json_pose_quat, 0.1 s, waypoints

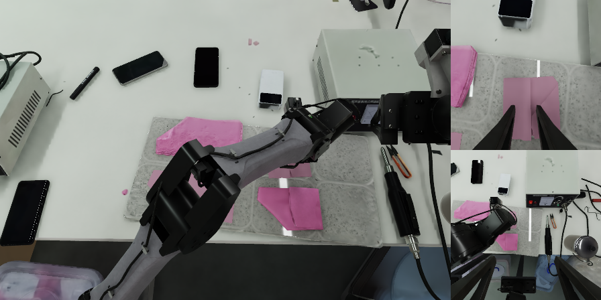R 277 -271 322, 51 1 -86, 2 -100 -1, 92. L 391 -142 51, 48 3 -88, 3 -100 -2, 34. Camera 1 3 701, 51 1 -86, 2 -100 0
{"right": {"position": [0.277, -0.271, 0.322], "rotation": [0.005, -0.965, -0.008, -0.262], "gripper": 0.092}, "left": {"position": [0.391, -0.142, 0.051], "rotation": [0.013, -0.968, -0.011, -0.249], "gripper": 0.034}}

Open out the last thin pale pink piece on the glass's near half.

{"left": {"position": [0.392, -0.143, 0.033], "rotation": [0.008, -0.967, -0.008, -0.256]}}
